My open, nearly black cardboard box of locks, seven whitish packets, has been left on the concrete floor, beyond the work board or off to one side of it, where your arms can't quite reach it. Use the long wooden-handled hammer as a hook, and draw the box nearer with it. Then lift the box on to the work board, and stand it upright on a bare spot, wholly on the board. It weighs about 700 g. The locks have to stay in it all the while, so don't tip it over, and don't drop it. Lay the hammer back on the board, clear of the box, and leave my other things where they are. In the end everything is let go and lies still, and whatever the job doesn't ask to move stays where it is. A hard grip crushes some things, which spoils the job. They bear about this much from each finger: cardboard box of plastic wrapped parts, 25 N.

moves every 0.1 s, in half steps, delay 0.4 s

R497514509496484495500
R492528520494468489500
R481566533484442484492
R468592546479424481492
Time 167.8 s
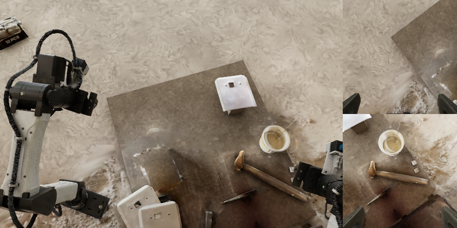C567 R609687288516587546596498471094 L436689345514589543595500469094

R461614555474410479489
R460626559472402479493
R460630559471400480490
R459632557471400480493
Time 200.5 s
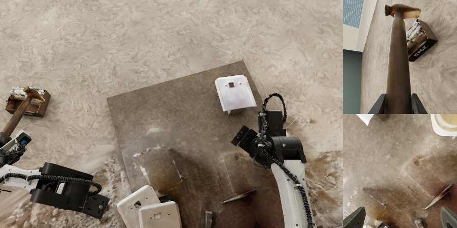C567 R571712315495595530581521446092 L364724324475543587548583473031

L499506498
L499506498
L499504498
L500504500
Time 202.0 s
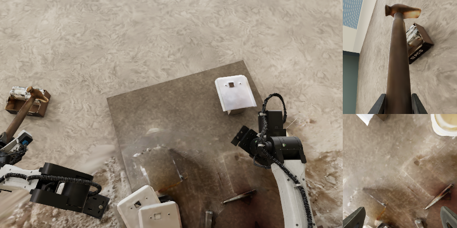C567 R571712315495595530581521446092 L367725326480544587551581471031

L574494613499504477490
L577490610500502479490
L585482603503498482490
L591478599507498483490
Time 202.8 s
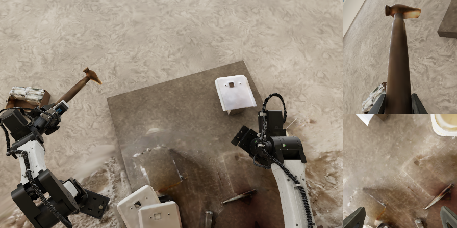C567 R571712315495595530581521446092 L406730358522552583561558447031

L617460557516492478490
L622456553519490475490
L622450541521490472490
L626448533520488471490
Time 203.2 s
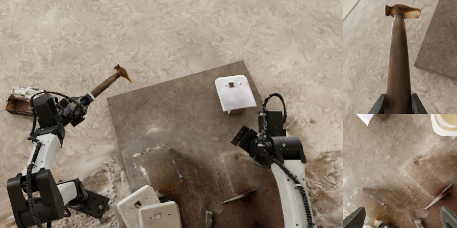C567 R571712315495595530581521446092 L432732364539552576562546436031

L626442520521488468490
L629438515522488464490
L623436505521488462490
L621434497520486458490
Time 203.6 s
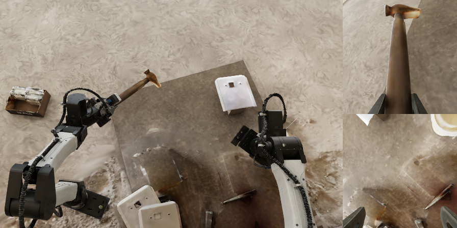C567 R571712315495595530581521446092 L462736361555552565559531425031

L616428488519486456490
L613424480519486454490
L604420484521486453490
L596418490523486453490
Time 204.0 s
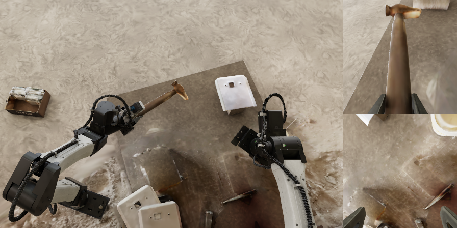C567 R571712315495595530581521446092 L483739352566551556555519418031

L569428513528482455490
L550438532533478458490
L527460550535474464490
L514476558536472468490
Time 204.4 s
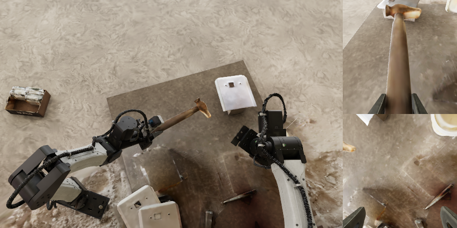C567 R571712315495595530581521446092 L502741337576548544547506412031

L501496556531472478490
L493508551525474486490
L487510544521474493490
L486516542518476498490
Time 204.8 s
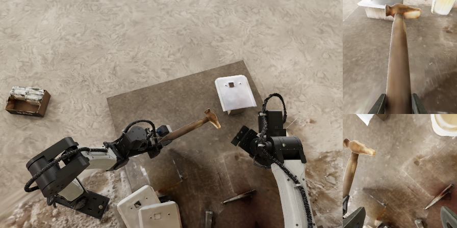C567 R571712315495595530581521446092 L507751333578547541545502411031

L480526536516476503490
L469550529510476512490
L466544526509478514490
L463546522506478519490
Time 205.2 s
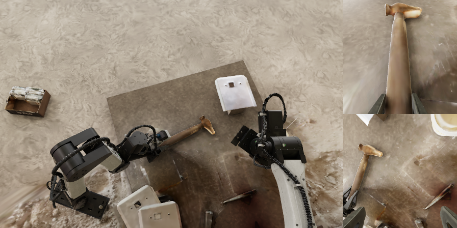C567 R571712315495595530581521446092 L505762333576551540547501412031

L462546520505478522534
L462546520505478522534
L460554519502478525528
L456560512498480526500
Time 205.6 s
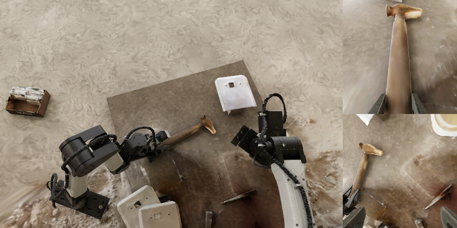C567 R571712315495595530581521446092 L506763333577548542547500412031

L452550509495480529500
L449538506492480534500
L447516504492480534500
L447492504494480533500
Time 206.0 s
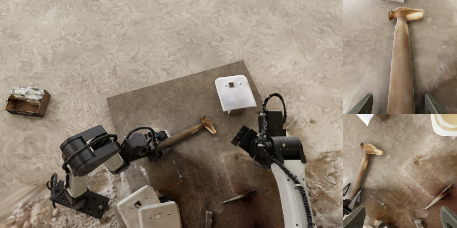C567 R571712315495595530581521446092 L506763334577547543548502412063

L455456510500482525500
L456440514503482522500
L466438524509480514506
L474442531511480509506
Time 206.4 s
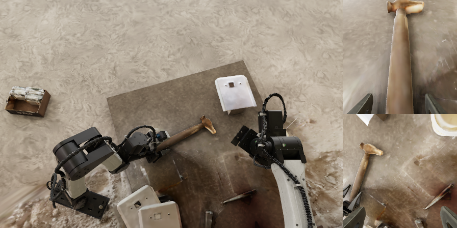C567 R571712315495595530581521446092 L504761332574554541548500412063

L474478531510480512500
L474498531507480515500
L474508531507480515500
L477504533509480514500
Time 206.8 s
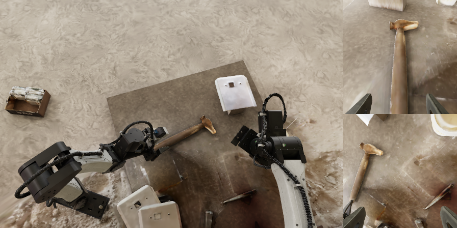C567 R571712315495595530581521446092 L503746331575551542548501412069

L480498536512480511500
L482496537512480511500
L482494535511480509500
L483498531511482509500
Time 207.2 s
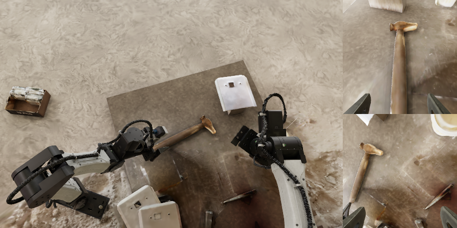C567 R571712315495595530581521446092 L502747331574553541548500412069

L483500524509484508500
L485502519508488506500
L490500514506492504500
L493500511504494501500
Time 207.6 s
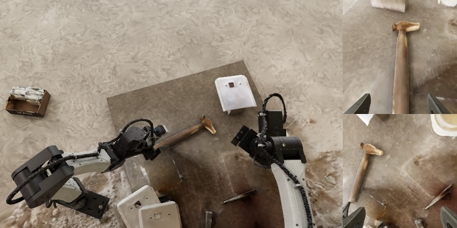C567 R571712315495595530581521446092 L502746332572554544551502414069

L496500506
hold
hold
hold
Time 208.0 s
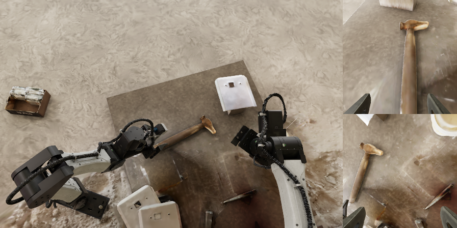C567 R571712315495595530581521446092 L500746335568554549554506416069

hold
L483508518489486504500
L465518536477472507500
L439514578463448510500
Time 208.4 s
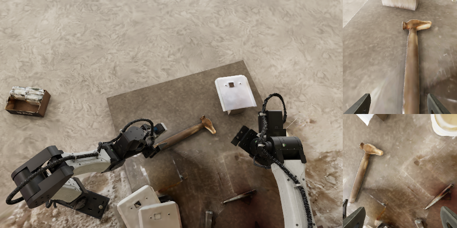C567 R571712315495595530581521446092 L500746335568554550555507417069

L419508614455430510500
L400506633452416509506
L384520630446412509506
L366532612444412508506
L355534603445412505500
L343532588449410504500
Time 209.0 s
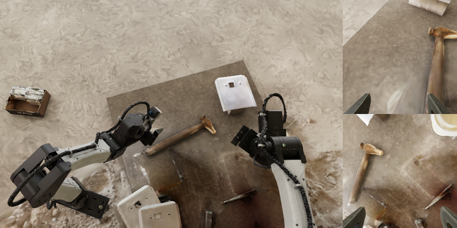C567 R571712315495595530581521446092 L489740357548561563581496441073

L340530577450410501500
L330532559452410501505
L324534548453410498505
L316538529455410498505
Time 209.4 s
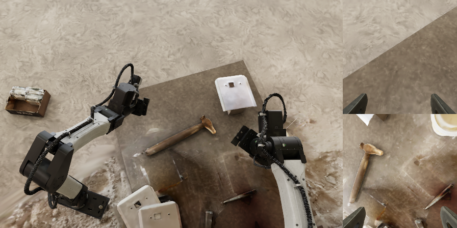C567 R571712315495595530581521446092 L471737378524571567597488478077

L314542516457410497500
L312546497457412497500
L313546486459412496500
L313550467461412496505
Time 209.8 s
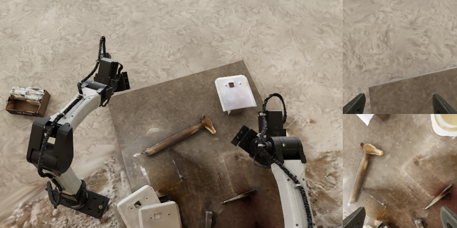C567 R571712315495595530581521446092 L440735394494580560594484530083

L315554454463412495505
L320558436463414497505
L326558430465416496500
L349558422465426496500
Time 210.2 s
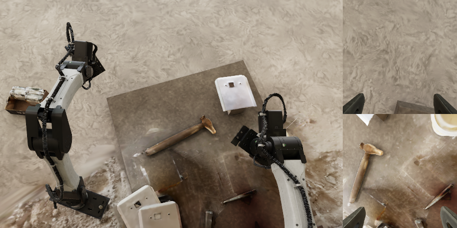C567 R571712315495595530581521446092 L410736399474585545571485569087

L367556419467434496500
L396554424469446495500
L417550430472454497500
L444546444475468495500
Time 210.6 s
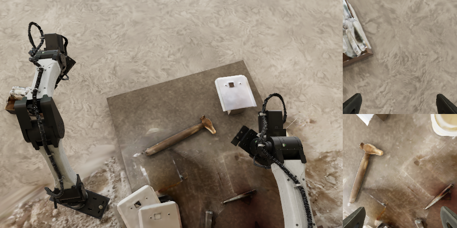C567 R571712315495595530581521446092 L384739395463588528541489590091

L462542453478476497500
L483538461480484496500
L493536466480490496500
L500536466480492496500
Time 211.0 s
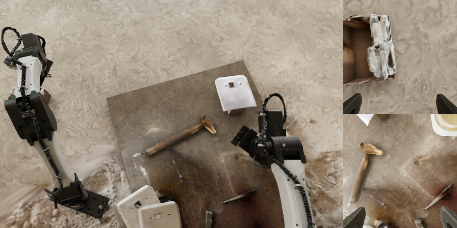C567 R571712315495595530581521446092 L367741390458589516519491598091

L500536466480494496500
L500536466478494497500
L500536466478494497500
L501532470480494496500
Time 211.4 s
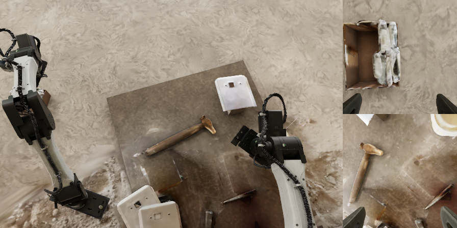C567 R571712315495595530581521446092 L365741389458589515515491598091

L502522474486496496500
L503508482491498499500
L501498491
L501498496
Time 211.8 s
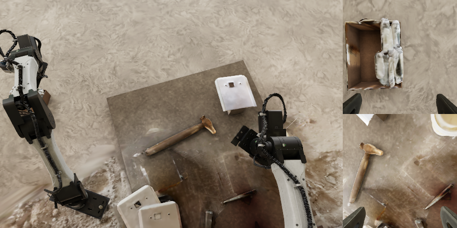C567 R571712315495595530581521446092 L365745387458590509514497599091

hold
hold
hold
L487514506504498501500
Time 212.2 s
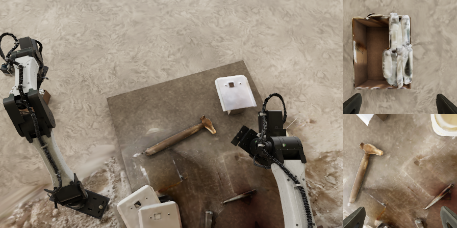C567 R571712315495595530581521446092 L365746385459591504513501599091

L475530512507496502500
L464550512506496500500
L457570510504494501500
L465580509
L475580508
L482574510
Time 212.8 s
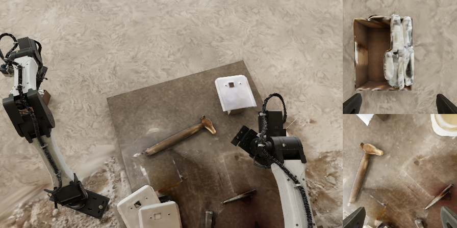C567 R571712315495595530581521446092 L362747385458591505511500599091

L483568514
L481568512502506499496
L482572508
L487568504499506498493
